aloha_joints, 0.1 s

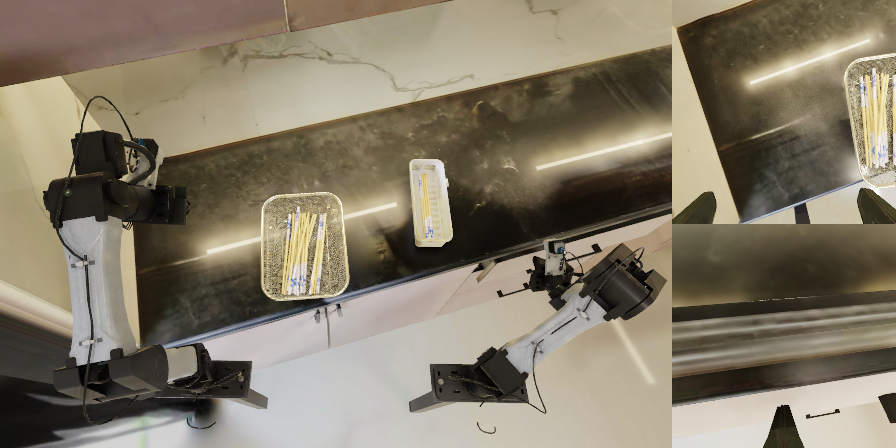R joints -53 133 44 39 -47 -44, 332 -544 -60, 85 9 -52, 14 -99 5, 0. L joints 12 78 97 -84 7 12, 278 349 313, 45 -3 -89, -3 -100 1, 92. Camera -110 11 996, 46 1 -89, 1 -100 0
[0.207, 1.357, 1.699, -1.458, 0.116, 0.204, 1.00, -0.917, 2.316, 0.770, 0.678, -0.823, -0.769, 0.00]

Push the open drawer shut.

[0.207, 1.357, 1.699, -1.458, 0.116, 0.204, 1.00, -0.870, 2.370, 0.790, 0.700, -0.867, -0.724, 0.00]
